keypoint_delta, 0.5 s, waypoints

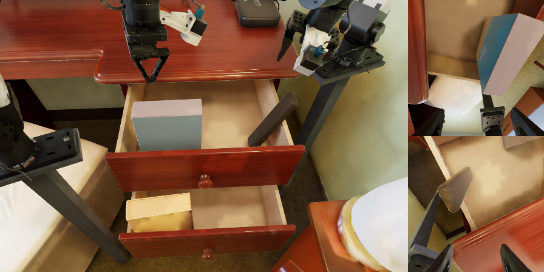R 201 350 491, -26 96 6, -92 -27 29, 57. L -114 312 425, -10 99 -8, 31 -4 -95, 81. Camera 842, 0 79 62, 100 0 0

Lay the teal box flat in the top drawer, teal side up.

R528537468471498506478486460 L546540456461502514507494514
